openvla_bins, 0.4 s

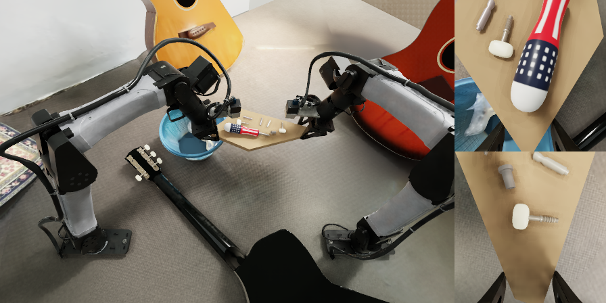R 241 -69 689, -39 44 81, 2 -87 49, 48. L -39 -62 667, 40 41 82, 15 85 -50, 47. Camera 731, 0 -49 -87

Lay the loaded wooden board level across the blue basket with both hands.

84 121 132 129 131 130 117 86 118 135 126 133 131 121
